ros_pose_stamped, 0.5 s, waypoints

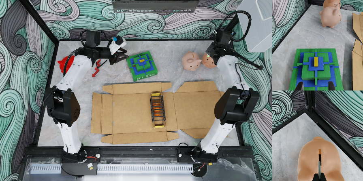R 549 -450 157, 55 -47 -70, -65 -76 -1, 2. L 503 68 198, 27 -84 -46, -95 -32 2, 29. Camera 39 10 893, 35 0 -94, 0 -100 0
right_pose: {position: {x: 0.5488, y: -0.4504, z: 0.1570}, orientation: {x: 0.863, y: -0.323, z: 0.366, w: 0.133}}
right_gripper: {position: 0.0015}
left_pose: {position: {x: 0.5027, y: 0.0678, z: 0.1979}, orientation: {x: 0.698, y: -0.495, z: 0.413, w: 0.311}}
left_gripper: {position: 0.0287}

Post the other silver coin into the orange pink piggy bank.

right_pose: {position: {x: 0.5566, y: -0.4592, z: 0.1461}, orientation: {x: 0.864, y: -0.319, z: 0.366, w: 0.131}}
right_gripper: {position: 0.0000}
left_pose: {position: {x: 0.5018, y: 0.0681, z: 0.1981}, orientation: {x: 0.698, y: -0.496, z: 0.412, w: 0.311}}
left_gripper: {position: 0.0288}
